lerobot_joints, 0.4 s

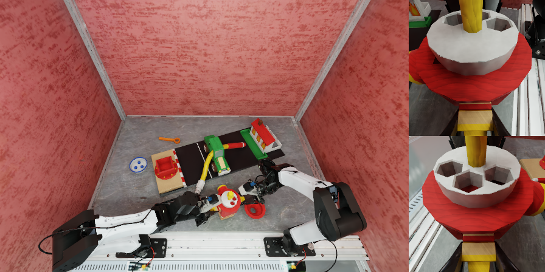R joints 16 86 43 -51 -61 -94, 163 -105 96, -27 83 -49, 95 30 -1, 31. L joints -62 63 20 12 8 5, 128 5 99, 26 -82 -51, -95 -30 0, 31. Camera -119 58 886, 63 -1 -78, -1 -100 1
{"right_j1.pos": 15.7, "right_j2.pos": 86.5, "right_j3.pos": 43.1, "right_j4.pos": -51.2, "right_j5.pos": -61.2, "right_j6.pos": -94.4, "right_grip.pos": 33, "left_j1.pos": -62.4, "left_j2.pos": 62.8, "left_j3.pos": 19.6, "left_j4.pos": 11.9, "left_j5.pos": 7.9, "left_j6.pos": 5.3, "left_grip.pos": 33}

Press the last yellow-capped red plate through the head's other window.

{"right_j1.pos": 17.5, "right_j2.pos": 79.4, "right_j3.pos": 38.4, "right_j4.pos": -44.0, "right_j5.pos": -63.3, "right_j6.pos": -83.9, "right_grip.pos": 0, "left_j1.pos": -59.2, "left_j2.pos": 63.6, "left_j3.pos": 22.1, "left_j4.pos": 15.0, "left_j5.pos": 15.0, "left_j6.pos": 9.4, "left_grip.pos": 0}
